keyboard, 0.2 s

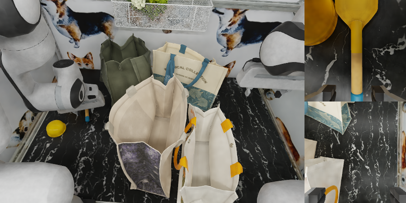R 361 401 378, 0 100 -1, 100 0 -5, 78. L -296 681 499, 0 100 -1, 97 0 26, 44. Camera 717, 2 77 64, 100 -3 0

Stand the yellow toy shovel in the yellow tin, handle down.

L> f1 z2
